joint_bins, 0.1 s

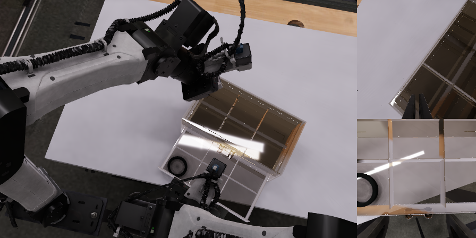R joints 87 85 36 -51 25 109, 79 -71 26, 41 -18 -89, -36 -93 3, 77. L joints -35 99 68 -26 21 31, 314 -62 119, 20 -58 -79, -95 -31 -1, 6. Camera 14 -40 709, 33 7 -94, 20 -98 0

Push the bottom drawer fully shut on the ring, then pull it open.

123 126 126 130 129 123 213 128 128 128 128 128 128 17
